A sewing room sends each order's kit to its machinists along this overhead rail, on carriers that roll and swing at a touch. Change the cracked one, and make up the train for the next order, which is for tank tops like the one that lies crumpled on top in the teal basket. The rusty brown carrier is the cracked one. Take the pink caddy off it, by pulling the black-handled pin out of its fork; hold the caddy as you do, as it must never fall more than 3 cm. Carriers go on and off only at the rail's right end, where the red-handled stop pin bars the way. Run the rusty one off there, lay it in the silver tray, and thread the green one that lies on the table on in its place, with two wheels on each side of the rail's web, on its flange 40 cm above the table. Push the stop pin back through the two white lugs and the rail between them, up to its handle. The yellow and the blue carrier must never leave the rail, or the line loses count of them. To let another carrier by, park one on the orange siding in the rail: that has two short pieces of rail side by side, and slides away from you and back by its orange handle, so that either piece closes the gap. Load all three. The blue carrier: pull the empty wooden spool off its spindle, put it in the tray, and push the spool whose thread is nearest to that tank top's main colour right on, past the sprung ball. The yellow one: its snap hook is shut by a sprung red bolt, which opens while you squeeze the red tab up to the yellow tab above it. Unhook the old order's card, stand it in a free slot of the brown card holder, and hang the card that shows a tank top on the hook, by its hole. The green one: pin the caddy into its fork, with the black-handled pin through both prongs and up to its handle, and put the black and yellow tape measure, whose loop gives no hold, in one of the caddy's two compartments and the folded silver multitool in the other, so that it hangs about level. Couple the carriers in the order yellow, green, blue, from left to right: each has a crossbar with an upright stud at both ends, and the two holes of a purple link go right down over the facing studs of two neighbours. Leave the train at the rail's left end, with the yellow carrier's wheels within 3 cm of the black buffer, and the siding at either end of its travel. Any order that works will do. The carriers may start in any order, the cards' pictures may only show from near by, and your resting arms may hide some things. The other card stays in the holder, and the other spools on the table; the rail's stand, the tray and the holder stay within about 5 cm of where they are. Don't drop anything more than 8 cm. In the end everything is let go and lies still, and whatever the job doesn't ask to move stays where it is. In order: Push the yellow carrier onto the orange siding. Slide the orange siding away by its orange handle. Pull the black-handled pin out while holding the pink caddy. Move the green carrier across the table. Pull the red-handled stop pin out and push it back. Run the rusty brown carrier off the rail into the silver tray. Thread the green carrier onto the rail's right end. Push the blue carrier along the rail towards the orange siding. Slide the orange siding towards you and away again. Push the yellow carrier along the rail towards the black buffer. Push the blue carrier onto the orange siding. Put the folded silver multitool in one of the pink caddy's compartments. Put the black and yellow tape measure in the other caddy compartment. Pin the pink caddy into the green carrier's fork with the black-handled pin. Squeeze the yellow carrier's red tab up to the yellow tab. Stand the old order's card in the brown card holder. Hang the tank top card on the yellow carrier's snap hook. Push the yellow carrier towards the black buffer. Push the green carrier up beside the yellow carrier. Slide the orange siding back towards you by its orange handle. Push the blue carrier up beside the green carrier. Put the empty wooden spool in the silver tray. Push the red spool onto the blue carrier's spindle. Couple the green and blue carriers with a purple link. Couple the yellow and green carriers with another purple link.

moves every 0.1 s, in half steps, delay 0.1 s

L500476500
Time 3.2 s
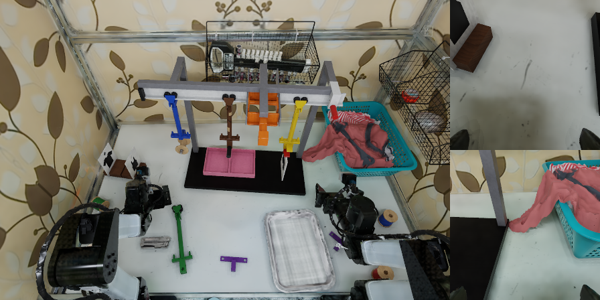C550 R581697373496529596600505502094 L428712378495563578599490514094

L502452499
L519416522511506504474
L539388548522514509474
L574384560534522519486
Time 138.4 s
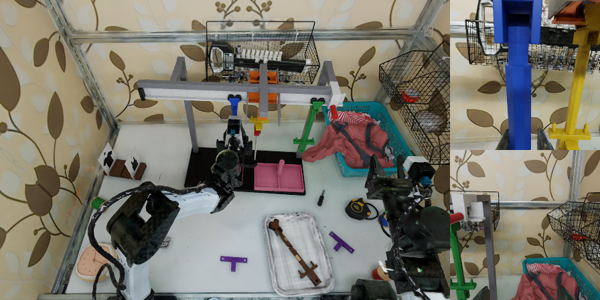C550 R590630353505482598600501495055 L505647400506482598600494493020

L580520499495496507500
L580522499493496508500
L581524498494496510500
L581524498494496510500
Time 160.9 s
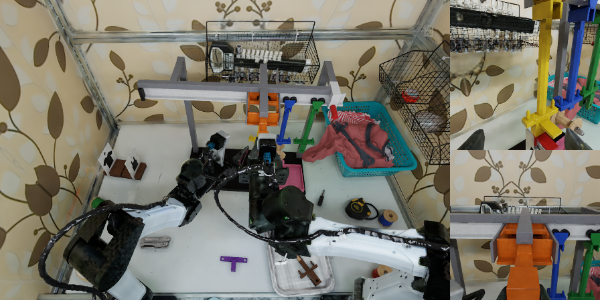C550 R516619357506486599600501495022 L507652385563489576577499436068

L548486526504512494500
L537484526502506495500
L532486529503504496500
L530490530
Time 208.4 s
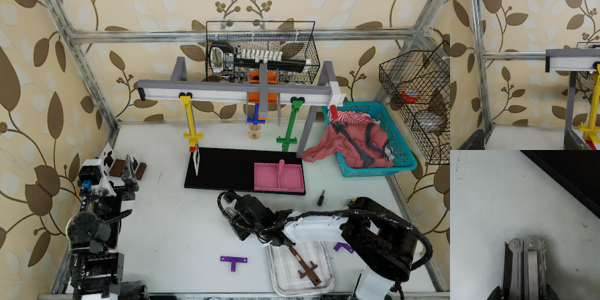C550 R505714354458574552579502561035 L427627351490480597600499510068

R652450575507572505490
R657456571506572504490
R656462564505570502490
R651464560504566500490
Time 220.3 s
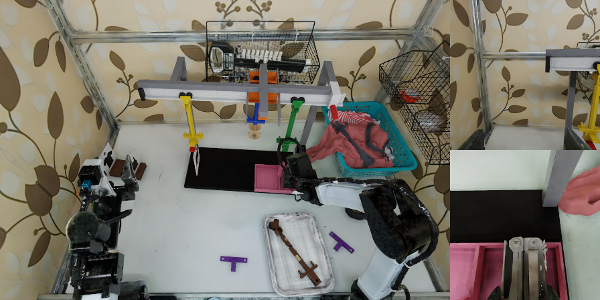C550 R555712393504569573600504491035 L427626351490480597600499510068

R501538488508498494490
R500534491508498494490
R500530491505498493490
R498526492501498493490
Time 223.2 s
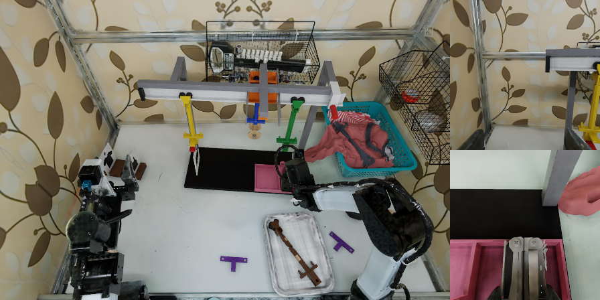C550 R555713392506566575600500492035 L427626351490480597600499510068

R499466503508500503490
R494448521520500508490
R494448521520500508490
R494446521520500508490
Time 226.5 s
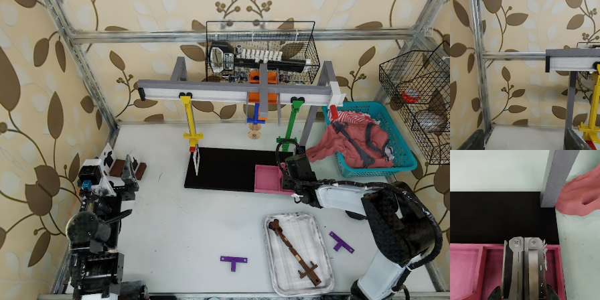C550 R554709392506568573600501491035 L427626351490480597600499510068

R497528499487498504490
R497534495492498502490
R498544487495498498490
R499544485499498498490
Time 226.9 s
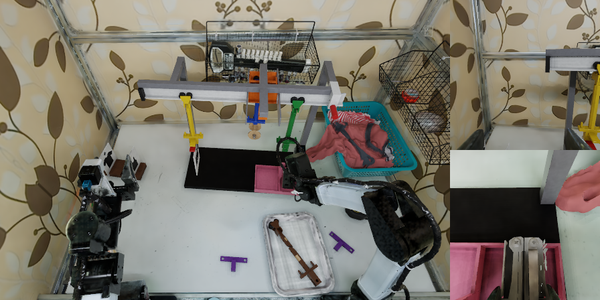C550 R555710392506570571600502490035 L427626351490480597600499510068

R502544486503500496490
R501540488505500497490
R498532492507500497490
R498528492508498498490
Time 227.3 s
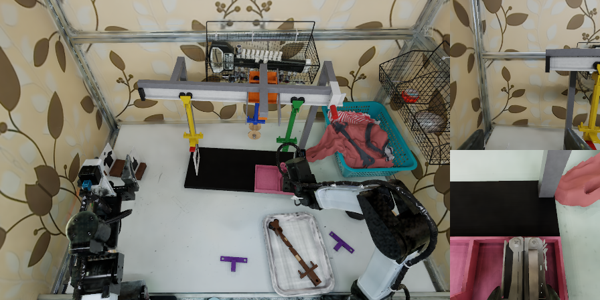C550 R555714391506568573599502490035 L427626351490480597600499510068

R499524494510498497490
R497520495507498497490
R496516497
R495514498
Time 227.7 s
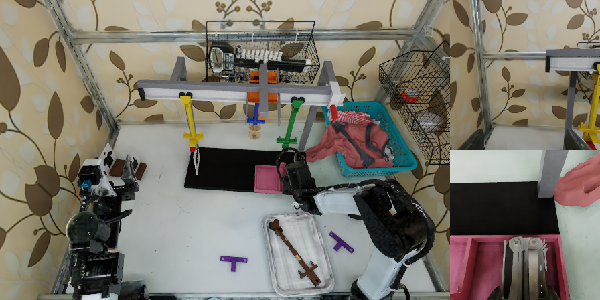C550 R555714391506564576599502490035 L427626351490480597600499510068

R497516495
R497518495
R497518495
R497518495
R497518495
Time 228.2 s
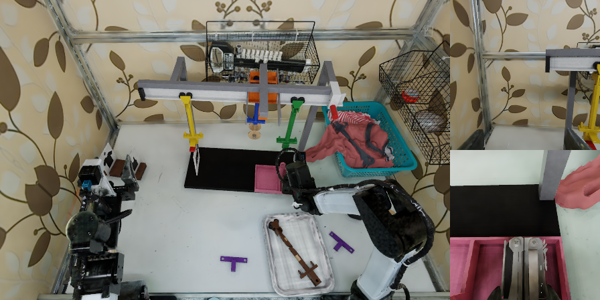C550 R555714391507564577599502490035 L427626351490480597600499510068

R499516494
R501514493
R501510493
R500506496
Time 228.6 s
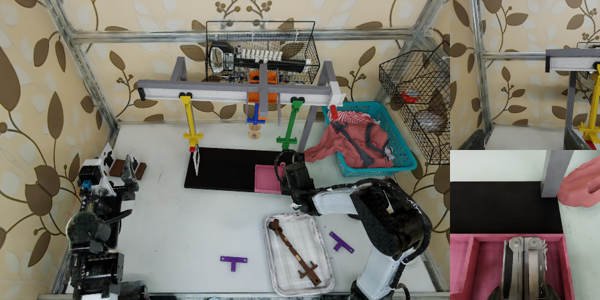C550 R555716391507564576600501490035 L427626351490480597600499510068

R501504497
R501504497
R501504497
R501504497
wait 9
R501502497498500501516
R501502497498500501516
R501502497498500501515
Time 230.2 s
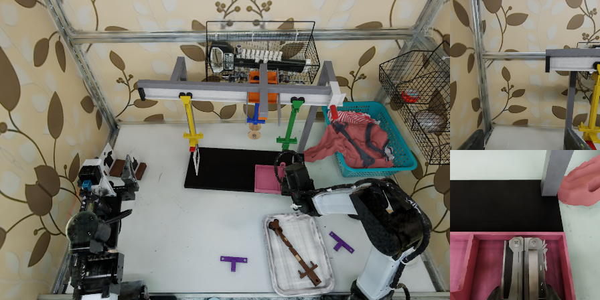C550 R555716391507564577600501491049 L427626351490480597600499510068

hold
hold
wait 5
R501498493
R501496488497502499500
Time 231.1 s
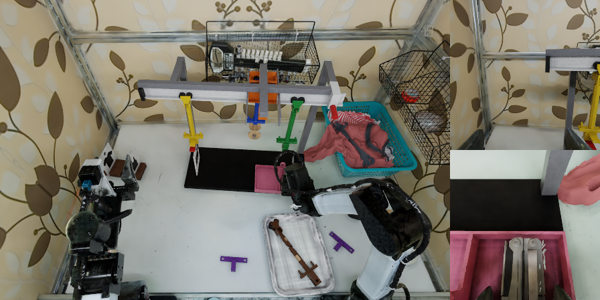C550 R555716390507564576600501491050 L427626351490480597600499510068

R500484482
R501474475498502501500
R500462464
R500454458
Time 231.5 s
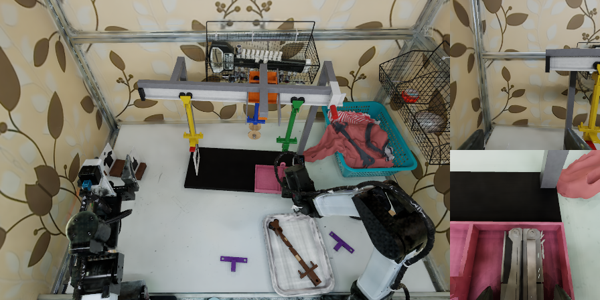C550 R555715387507566575600501491050 L427626351490480597600499510068

R500452436503504501500
R503456414501508502500
R535468416495528504540
R568478429490548507540
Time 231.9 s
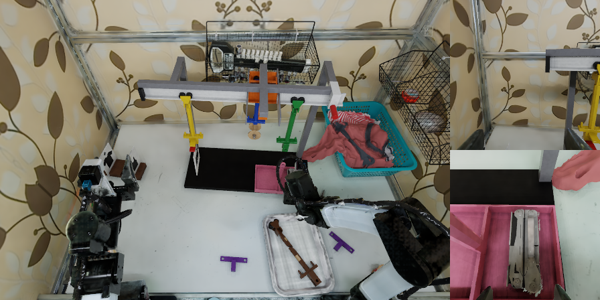C550 R554708375505566575599503490069 L427626351490480597600499510068

R605494447483572511525
R627506450477584511506
R636504454477592513500
R632496456480594514500
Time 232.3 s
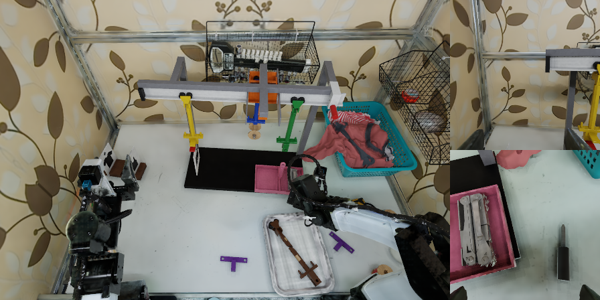C550 R567709368523573564592506461093 L427626351490480597600499510068

R630494452480594514500
R628496447478594515500
R616502446477586513500
R601506447476576514500
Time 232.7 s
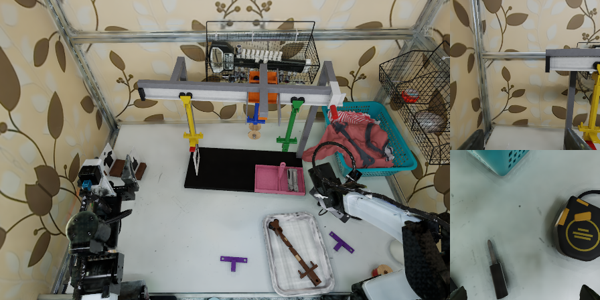C550 R590708363544582538557507418093 L427626351490480597600499510068

R569506455478556510500
R547502464484540508500
R522500476489524505500
R507498483493512503500
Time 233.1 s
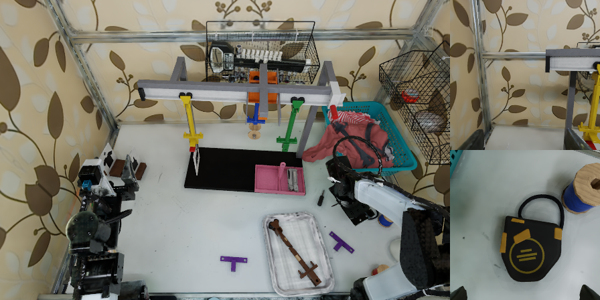C550 R600709358547586521535503406093 L427626351490480597600499510068

R505496491494506501500
R504496494496504500500
R503494496
R504494498
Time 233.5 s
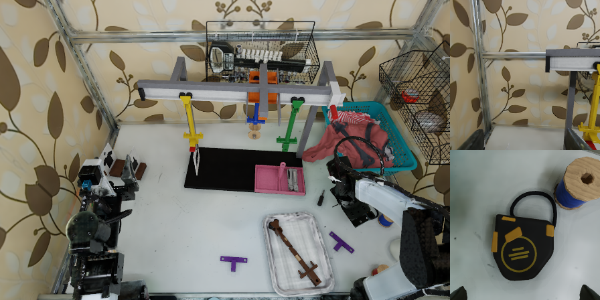C550 R600709357546587519533503406093 L427626351490480597600499510068

R504496498
R503498496
hold
hold
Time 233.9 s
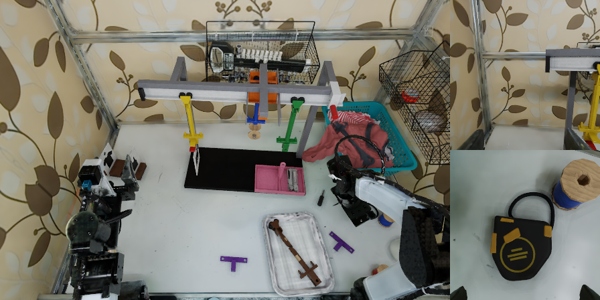C550 R600709356547587517532501405093 L427626351490480597600499510068

hold
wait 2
R503508501
R505516502500498500500
R511524504
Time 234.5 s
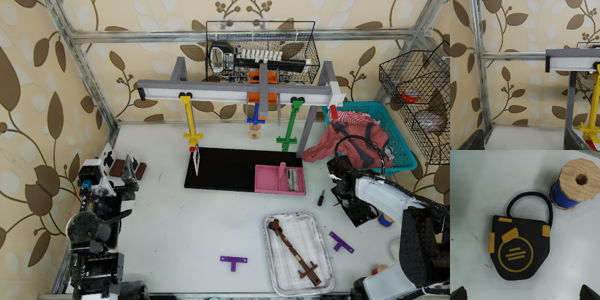C550 R600709357547587517532501405093 L427626351490480597600499510068

R514534502
R516544501
R520548504497498499500
R519546506
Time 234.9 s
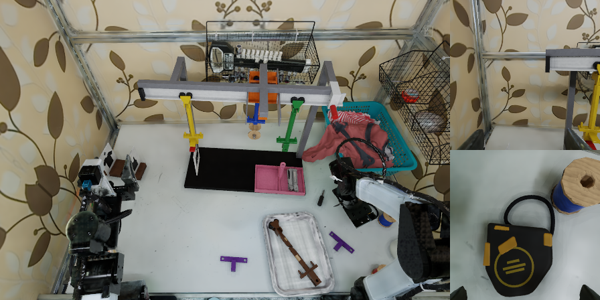C550 R603714357547587516530501405093 L427626351490480597600499510068

R517542507
R511528508501498502500
R507518510
R503510505
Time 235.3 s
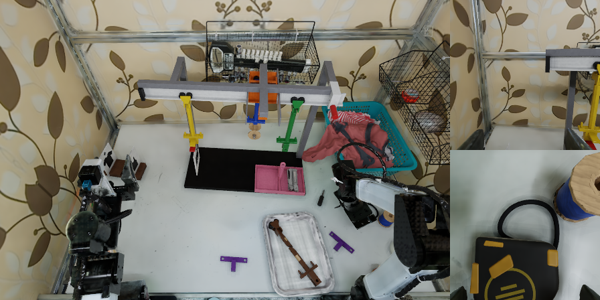C550 R606718358548587514528500404093 L427626351490480597600499510068

R500506504
R497504504
R499504503
R499504503
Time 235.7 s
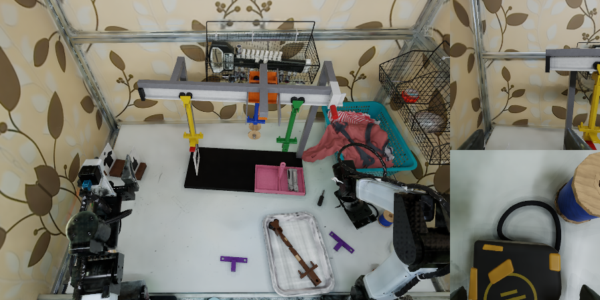C550 R606719358547587515528501404093 L427626351490480597600499510068

R498504501
hold
R499504498
R500504496
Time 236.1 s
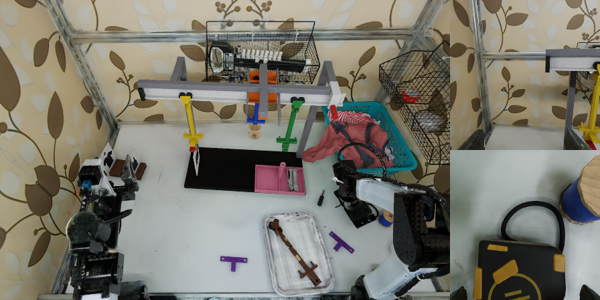C550 R606719359547587516530501405093 L427626351490480597600499510068

R500504496
R500504496
hold
hold
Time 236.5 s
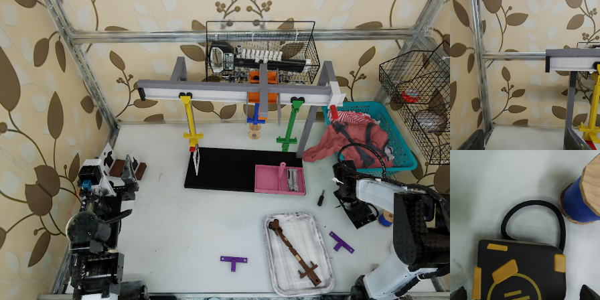C550 R606719359547587516530501405093 L427626351490480597600499510068

R501500497502502499460
R501500497502502499460
R500500500502502499460
R499498498500502500460
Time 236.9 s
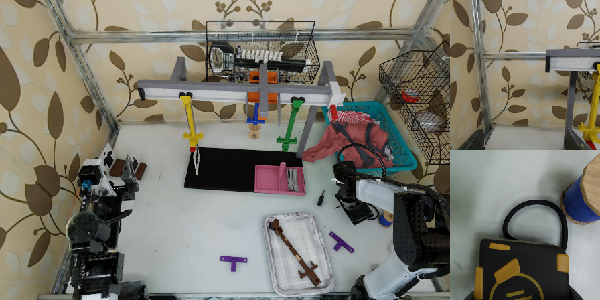C550 R606719359547587516530501405066 L427626351490480597600499510068

R499498498500502500460
R499498498500502500460
hold
hold
hold
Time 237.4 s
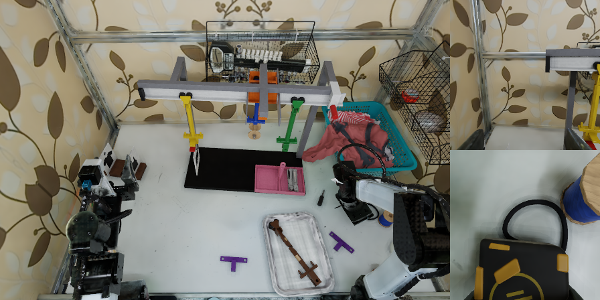C550 R606719359547587516530502405066 L427626351490480597600499510068

hold
R500482500
R499466498
R482442504499492498490
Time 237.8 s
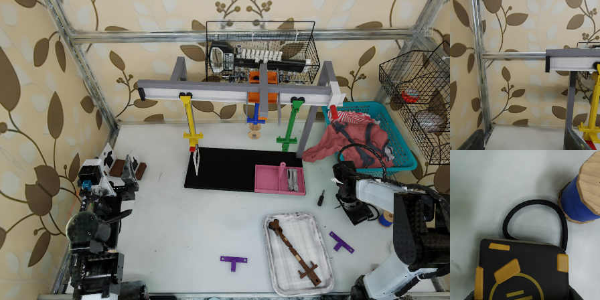C550 R606719358547587514529500404066 L427626351490480597600499510068

R465422510504484498490
R413424527508466498490
R371438532511452499490
R344458531509442500490
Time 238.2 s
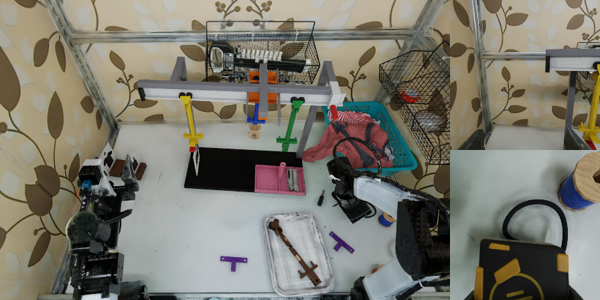C550 R594711359544588520543499410066 L427626351490480597600499510068

R342468528506442499490
R350468531509446500490
R350470535509446500490
R350476535507446501490
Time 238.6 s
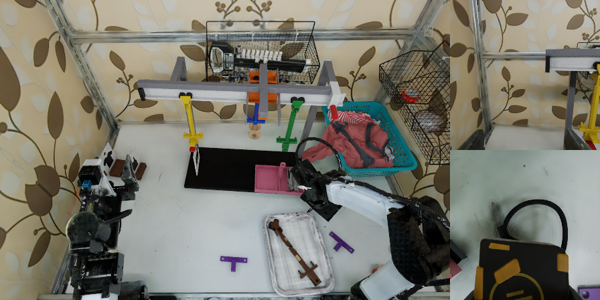C550 R568709361535588533570500428066 L427626351490480597600499510068

R349476533504444500490
R349474533505442502490
R347474532507442501490
R358476533507444501490
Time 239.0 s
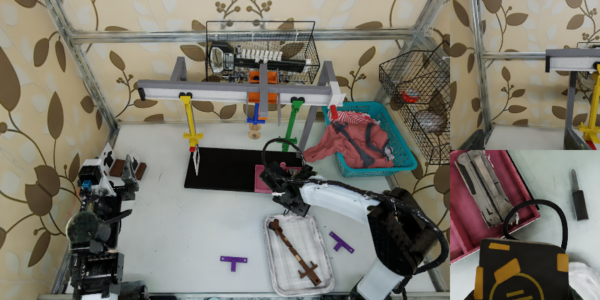C550 R545707363524588541587500451066 L427626351490480597600499510068

R370478534507448501490
R398476547508460503490
R421470556510468506490
R449474565510478506490
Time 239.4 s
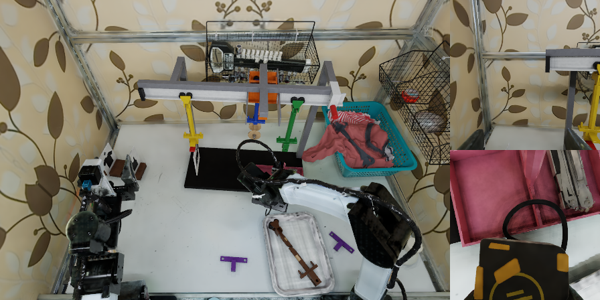C550 R531707366516588544595499468066 L427626351490480597600499510068

R468480567512484505490
R483486570511490504490
R491490573509492505490
R489488574510492506490
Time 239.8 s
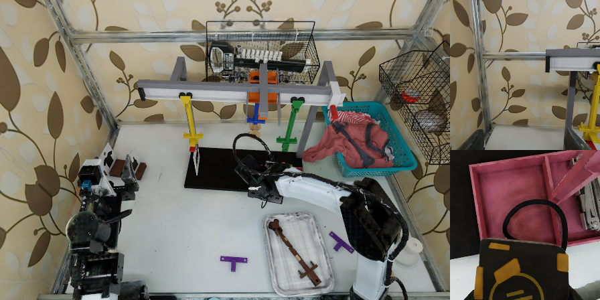C550 R529707373514588545596498473066 L427626351490480597600499510068

R488486575512492507490
R484484572512492507490
R482482569512492507490
R482486555512492505490
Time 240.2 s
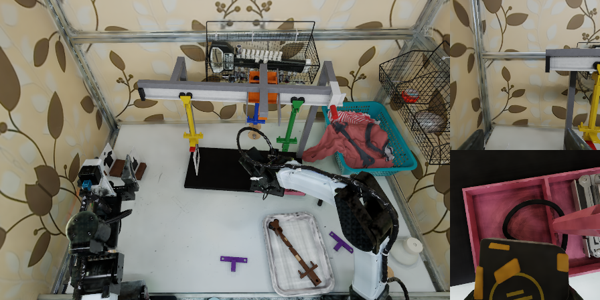C550 R531709381514588544596498473066 L427626351490480597600499510068

R487490542509492505490
R484488532509492505490
R481484529509494505490
R481482529512494505490
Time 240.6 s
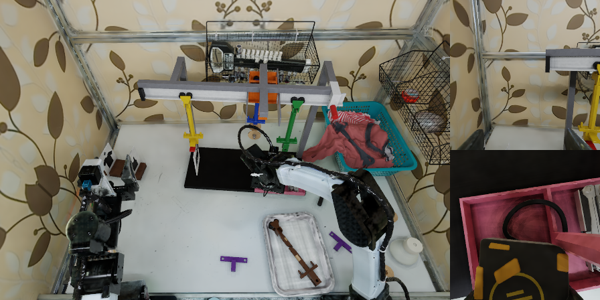C550 R531710382514589544596497474066 L427626351490480597600499510068

R481480529512494505490
R481480529512494505490
R481480529512496505490
R482480527512496505490
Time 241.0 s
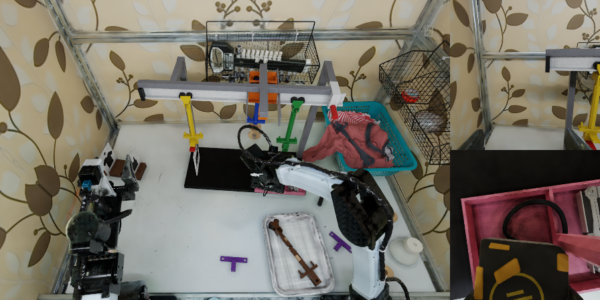C550 R531710383513588545597498475066 L427626351490480597600499510068

R488484521509498505490
R495492512
R500496504
hold
